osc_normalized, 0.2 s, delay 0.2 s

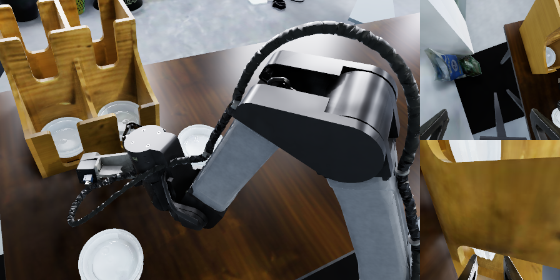R 375 7 48, 93 24 -29, 28 6 96, 31. L 278 361 313, 49 3 -87, 1 -100 -3, 93. Camera -83 7 554, 63 -21 -75, -21 -97 10

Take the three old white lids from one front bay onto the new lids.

[0.001, 0.000, -0.033, 0.000, 0.000, 0.000, 0.36, 0.000, 0.000, 0.000, 0.000, 0.000, 0.000, -1.00]
